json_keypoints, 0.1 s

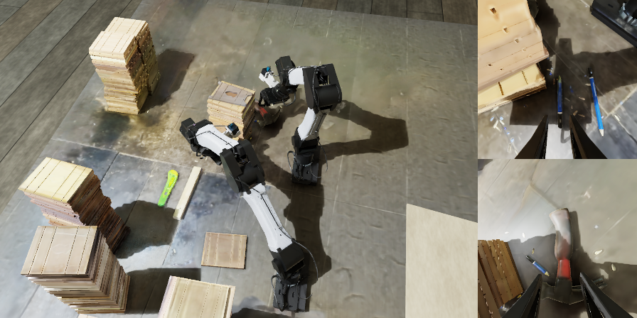R 183 -464 73, 50 -21 -84, -70 -67 -25, 54. L 278 -181 57, -43 -48 -76, -75 66 0, 30. Camera 55 705 1193, 13 -60 -79, -98 -20 0
{"right": {"points": [122.5, -439.0, 173.2, 208.7, -439.6, 81.9, 157.2, -489.4, 63.5]}, "left": {"points": [329.3, -122.9, 148.6, 259.7, -164.7, 56.9, 296.9, -197.4, 56.9]}}

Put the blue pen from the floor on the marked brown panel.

{"right": {"points": [125.0, -439.9, 169.8, 210.8, -440.3, 78.1, 159.3, -489.9, 59.8]}, "left": {"points": [329.3, -122.4, 150.9, 259.6, -164.0, 58.9, 297.7, -197.3, 59.0]}}
